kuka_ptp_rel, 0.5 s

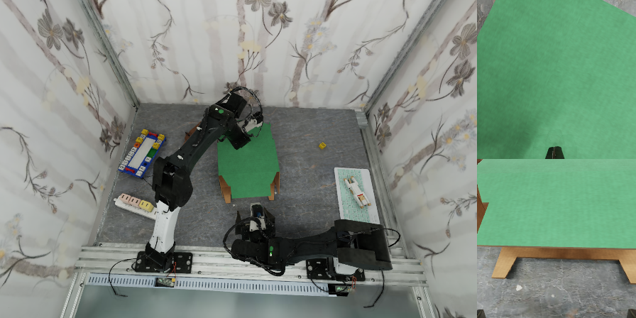R joints 87 93 39 -1 64 57, 167 -4 90, 91 19 -37, 18 -98 -6, 94. L joints -29 123 122 -65 13 26, 426 35 163, 22 -36 -90, -85 -53 1, 0. Camera -122 33 974, 50 2 -86, 4 -100 0

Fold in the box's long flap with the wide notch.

R: PTP_REL {A1 0.00, A2 -0.12, A3 0.04, A4 0.01, A5 -0.07, A6 -0.15}
R: GRIP(93.8)
L: PTP_REL {A1 0.01, A2 0.04, A3 -0.09, A4 0.12, A5 0.01, A6 0.00}
